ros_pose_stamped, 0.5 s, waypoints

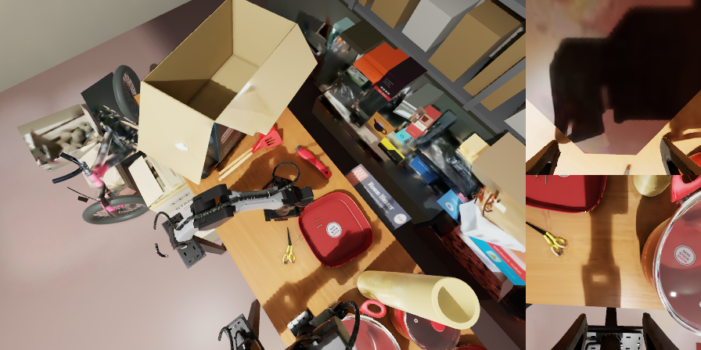R 228 -231 234, 33 0 -95, 4 -100 1, 52. L 371 79 14, -6 -8 -99, 89 -45 -2, 92. Camera 207 -24 1032, 19 27 -94, 81 -58 0
right_pose: {position: {x: 0.2282, y: -0.2312, z: 0.2338}, orientation: {x: 0.986, y: 0.023, z: 0.166, w: 0.003}}
right_gripper: {position: 0.0518}
left_pose: {position: {x: 0.3706, y: 0.0793, z: 0.0143}, orientation: {x: 0.850, y: 0.524, z: -0.048, w: 0.020}}
left_gripper: {position: 0.0922}

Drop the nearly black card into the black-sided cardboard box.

right_pose: {position: {x: 0.2278, y: -0.2313, z: 0.2330}, orientation: {x: 0.986, y: 0.023, z: 0.163, w: 0.003}}
right_gripper: {position: 0.0520}
left_pose: {position: {x: 0.3558, y: 0.0847, z: -0.0103}, orientation: {x: 0.848, y: 0.526, z: -0.070, w: -0.016}}
left_gripper: {position: 0.0776}
